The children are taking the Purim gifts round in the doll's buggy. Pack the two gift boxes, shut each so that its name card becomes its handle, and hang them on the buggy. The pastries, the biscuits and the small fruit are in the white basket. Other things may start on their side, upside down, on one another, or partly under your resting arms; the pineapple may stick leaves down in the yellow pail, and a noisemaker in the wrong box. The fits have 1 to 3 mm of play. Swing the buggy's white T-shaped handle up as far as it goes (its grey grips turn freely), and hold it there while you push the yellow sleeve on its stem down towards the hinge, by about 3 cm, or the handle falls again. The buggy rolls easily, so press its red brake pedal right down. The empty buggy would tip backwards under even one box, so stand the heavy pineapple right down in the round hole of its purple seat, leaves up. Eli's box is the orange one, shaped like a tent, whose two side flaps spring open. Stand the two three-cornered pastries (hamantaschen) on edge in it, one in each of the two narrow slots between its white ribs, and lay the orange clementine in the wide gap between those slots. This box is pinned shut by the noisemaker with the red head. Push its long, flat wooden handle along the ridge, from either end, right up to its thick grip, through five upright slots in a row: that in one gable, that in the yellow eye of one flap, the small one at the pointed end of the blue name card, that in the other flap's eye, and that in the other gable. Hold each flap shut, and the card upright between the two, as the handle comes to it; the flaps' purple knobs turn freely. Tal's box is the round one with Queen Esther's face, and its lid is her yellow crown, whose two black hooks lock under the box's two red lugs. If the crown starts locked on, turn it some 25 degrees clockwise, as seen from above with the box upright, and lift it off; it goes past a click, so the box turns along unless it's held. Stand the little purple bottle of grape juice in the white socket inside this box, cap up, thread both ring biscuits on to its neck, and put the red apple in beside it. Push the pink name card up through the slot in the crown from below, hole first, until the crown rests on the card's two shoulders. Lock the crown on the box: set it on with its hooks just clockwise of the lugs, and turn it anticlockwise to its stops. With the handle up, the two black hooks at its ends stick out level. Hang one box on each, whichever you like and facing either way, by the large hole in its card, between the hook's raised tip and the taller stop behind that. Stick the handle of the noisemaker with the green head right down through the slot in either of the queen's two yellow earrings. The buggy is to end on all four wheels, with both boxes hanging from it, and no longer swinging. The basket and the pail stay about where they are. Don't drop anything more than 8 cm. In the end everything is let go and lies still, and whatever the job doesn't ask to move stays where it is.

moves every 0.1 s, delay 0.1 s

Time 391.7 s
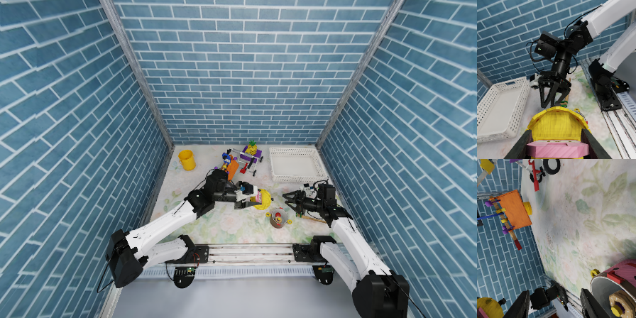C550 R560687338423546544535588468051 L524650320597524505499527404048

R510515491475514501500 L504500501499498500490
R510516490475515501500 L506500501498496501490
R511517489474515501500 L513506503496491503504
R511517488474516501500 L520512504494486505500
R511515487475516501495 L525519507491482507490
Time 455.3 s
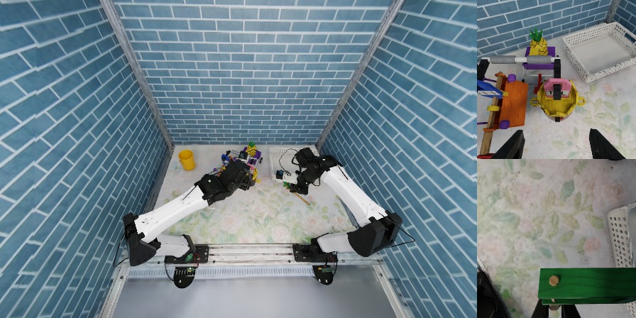C550 R566675345477596512530496595014 L510650351534557575591500460065

R453454522511502529490
R452451524512502530490
R452451524512501530490
R451450524512500530490
R450448525513500530490
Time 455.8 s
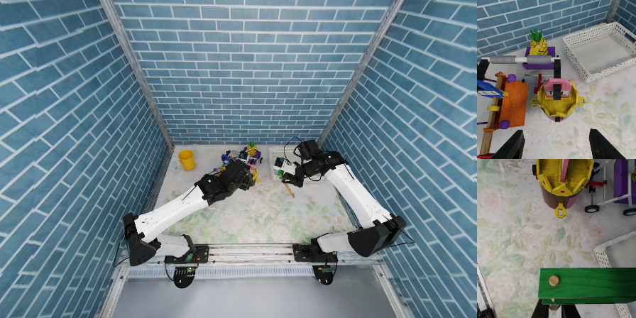C550 R554663351452585522537497593014 L510650351534557575591500460065

R449445525514500530490
R450444525514500530490
R451441525515500531490
R454444524514500530490
R456449522514500528490
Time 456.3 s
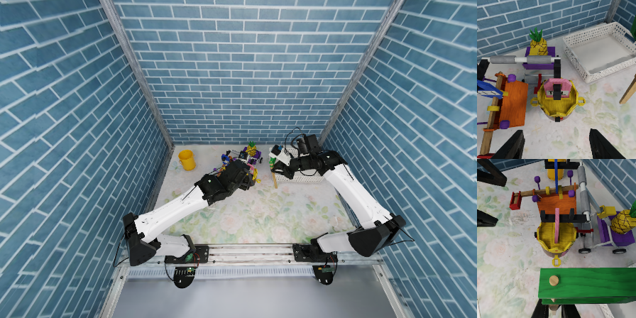C550 R540650359431565532541498591014 L510650351534557575591500460065

R464464517512499523490
R472477512510498519490
R480481508509498514490
R485481505509498511490
R487480502509497509490
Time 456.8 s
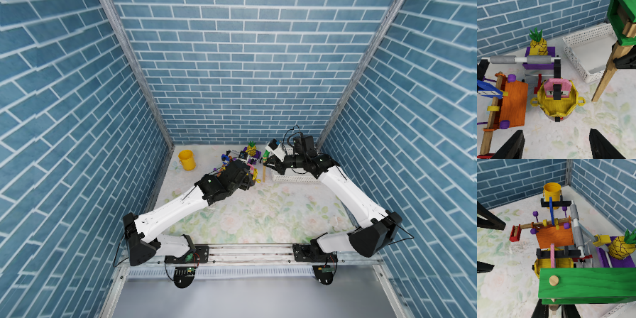C550 R532647364423551537544501590015 L510650351534557575591500460065

R489482500508497508490
R490485498508496507490
R490486497508496507490
R491486497508496507490
R491482497508497507490
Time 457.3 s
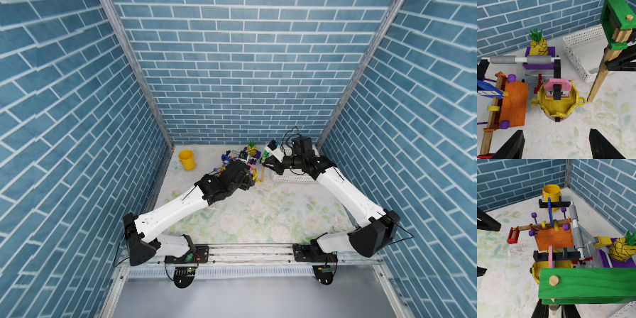C550 R531649365422550537544502590015 L510650351534557575591500460065

R491477497509497507490
R491475497509497507490
R492475496509497507490
R492476496508497507490
R492476496508497507490
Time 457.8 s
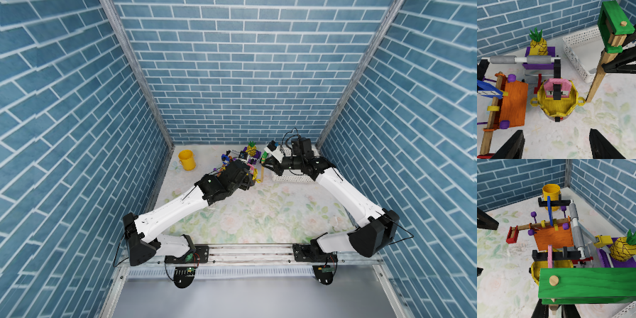C550 R531650365422549537544502590015 L510650351534557575591500459065

R492478497508497506490
R494485499506498504490
R497493501503499502490
R499499501
hold
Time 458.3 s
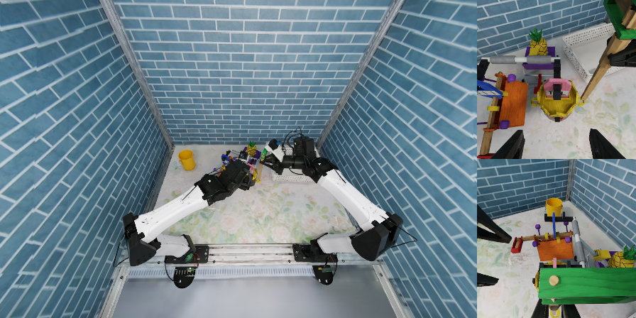C550 R528644364418542539541498591015 L510650351534557575591500459065

R500502501
R501502501
R501502501
R500502501
R500502500
R501502501
R501502501
hold
R500502500
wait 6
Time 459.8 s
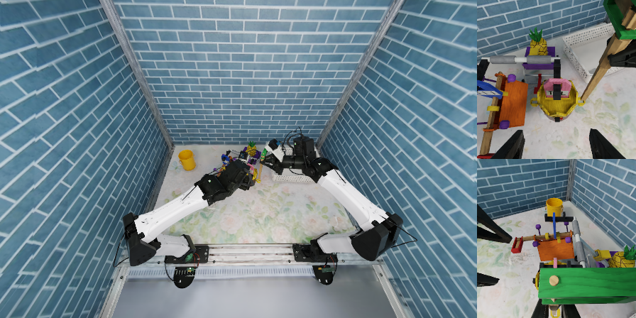C550 R528644364418542538541498591015 L510650351534557575591500459065

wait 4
R502502502
R504504503500500501490
R504504503
R503507502500499502490
R504507503500498503490
R505507503501498503490
R504505503501497504490
R502502502502497503490
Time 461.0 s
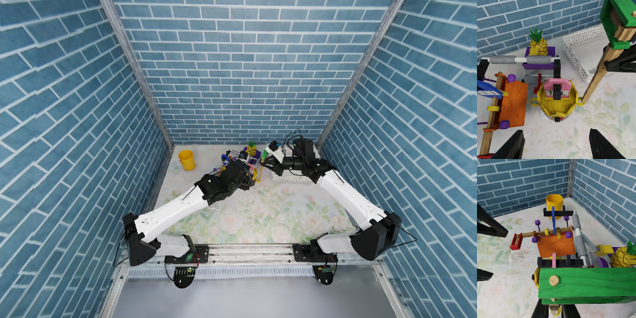C550 R529647365418543537542500591015 L510650351534557575591500459065

R501499501502498503490
R501498501503498503490
R501498501502498502490
R502498501502498502490
R502497501502499502490
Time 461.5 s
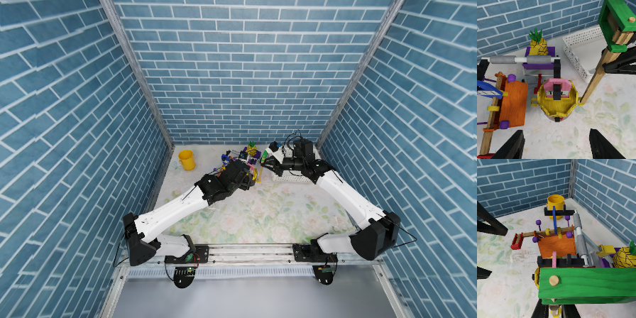C550 R529649365417542536540501592015 L510650351534557575591500459065

R501498501
R500499500
hold
R501498500
hold
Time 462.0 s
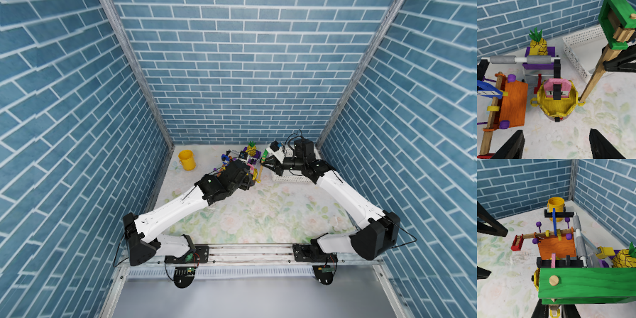C550 R530648365416540536540501592015 L510650351534557575591500459065

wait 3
R501500499
R502500499
R502500499
R502499499
hold
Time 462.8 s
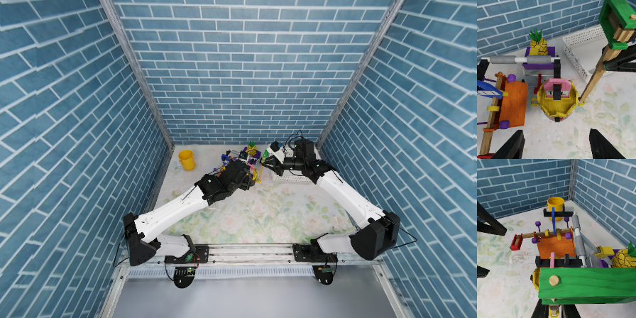C550 R530648365416540536540500592015 L510650351534557575591500459065

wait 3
R498501499
R497502499
R497505499
R497507499
R497508500
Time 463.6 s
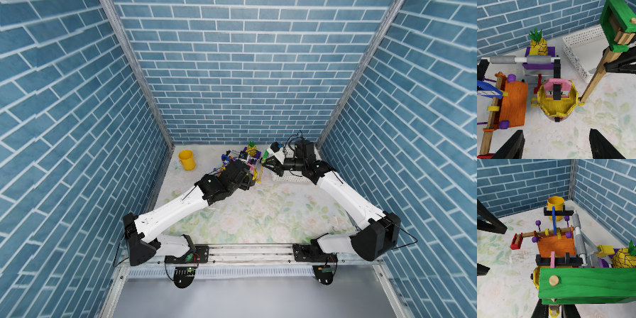C550 R530649365416540536540500592015 L510650351534557575591500459065

R497508500
R497506500
R497505501
R497505501
R498504500
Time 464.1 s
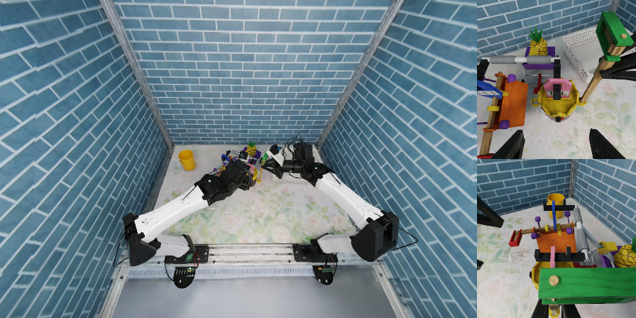C550 R530653365416541536540501592015 L510650351534557575591500459065

R498502500
R498498500
R497497500
R497498500
R497498500
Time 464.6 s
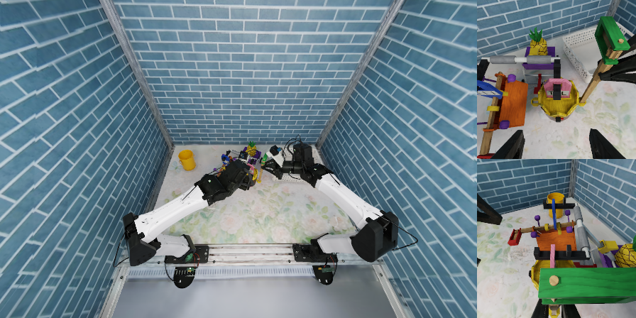C550 R530654365416540536540500592015 L510650351534557575591500459065

R498499501
hold
hold
hold
hold
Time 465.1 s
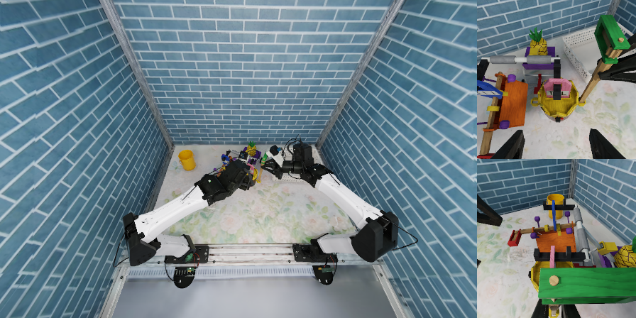C550 R530654365416540536540500592015 L510650351534557575591500459065

hold
hold
R500508501
R500517500
R499527500
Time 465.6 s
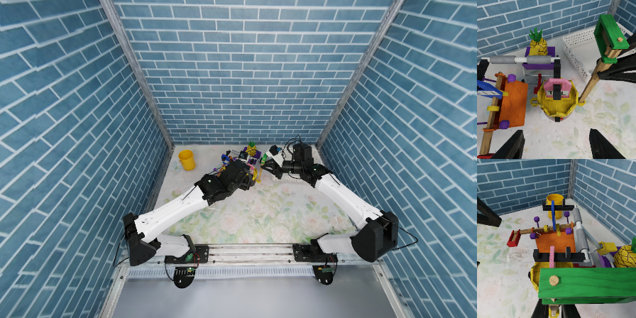C550 R530654365416540537540500592014 L510650351534557575591500459065

R499532499
R499530500
R499529501
R499528502
R498528503
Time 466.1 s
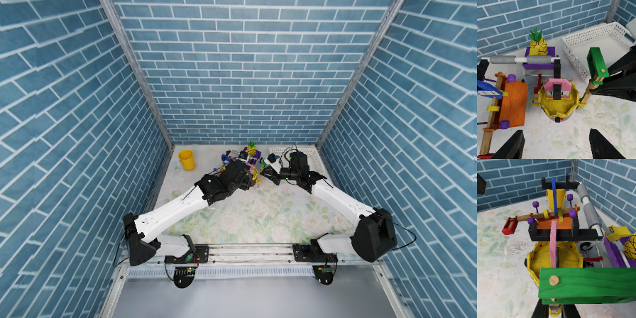C550 R530667364416541536540501592014 L510650351534557575591500459065

R498521503
R498521503
R498519503
R499520502
R499520502
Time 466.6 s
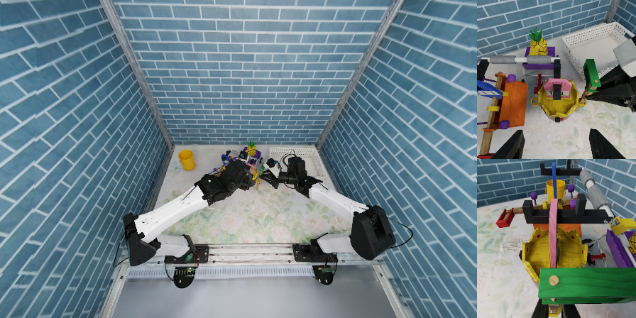C550 R530674364416539537540499592014 L510650351534557575591500459065

R499517502
R499516502
R499515501
R500516500
R500517500
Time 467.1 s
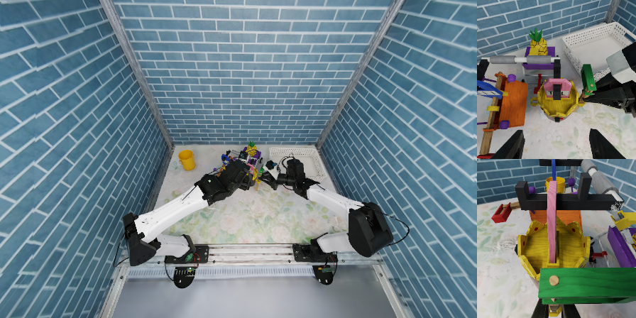C550 R530677365416539537540499592014 L510650351534557575591500459065

R500516500
R500514500
R500511500
R500510500
R500510500
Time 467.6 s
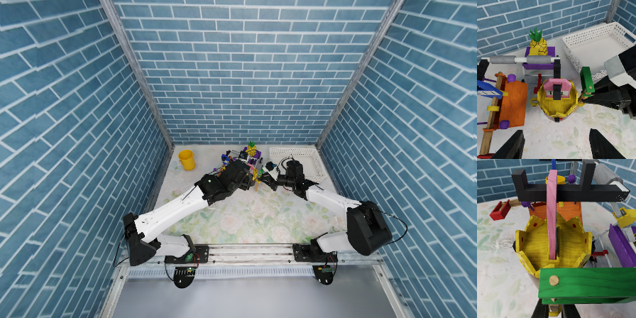C550 R529679365416539538540498592014 L510650351534557575591500459065

R500509499
R500506499
R500502499
hold
hold
